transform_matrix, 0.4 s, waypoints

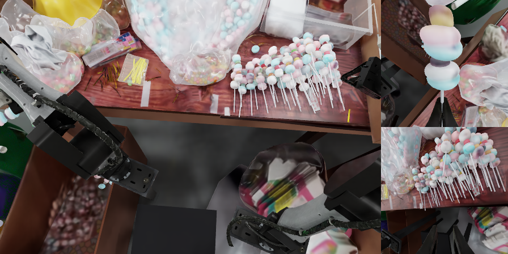R 391 -244 241, 34 46 -82, 16 -89 -43, 22. L 40 471 185, -9 25 -96, 50 85 17, 3. Camera -65 -25 814, 32 14 -94, 40 -92 0
right matrix: 0.927 0.156 0.340 0.391 -0.019 -0.889 0.457 -0.244 0.374 -0.431 -0.821 0.241; gripper: 0.022
left matrix: -0.859 0.503 -0.090 0.040 0.470 0.847 0.248 0.471 0.201 0.170 -0.965 0.185; gripper: 0.003

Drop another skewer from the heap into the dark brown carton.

right matrix: 0.927 0.156 0.340 0.391 -0.018 -0.889 0.457 -0.244 0.374 -0.430 -0.821 0.241
left matrix: -0.947 0.307 -0.095 0.000 0.275 0.928 0.252 0.452 0.166 0.213 -0.963 0.188; gripper: 0.002
